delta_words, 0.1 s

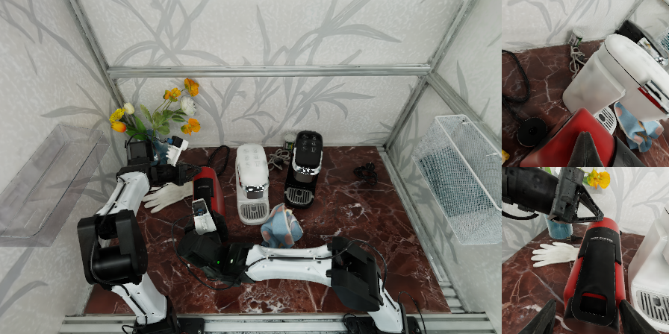R -146 666 372, -31 32 90, 94 -1 33, 59. L -185 652 543, 76 43 49, 65 -46 -61, 0. Camera 861, -1 76 65, 100 1 0

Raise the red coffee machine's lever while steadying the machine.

R close 7 L left 1 down 12 near 1 tipnear 2 tipleft 1
